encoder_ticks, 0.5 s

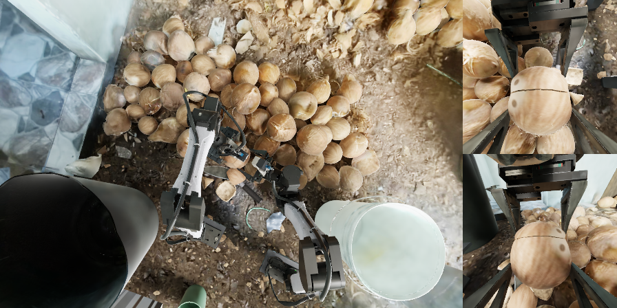R joints 32 120 55 46 -52 -13, 333 157 228, 7 98 -20, 100 -8 -3, 82. L joints 15 112 93 -83 28 116, 338 223 255, -4 -49 -87, -99 12 -2, 84. Camera 257 184 1045, 9 4 -100, 44 -90 0
2412,3413,2669,2569,1457,1896,82,2224,3327,3110,1108,2368,3370,84

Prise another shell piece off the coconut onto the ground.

2411,3406,2669,2570,1458,1891,69,2224,3327,3110,1105,2366,3370,83
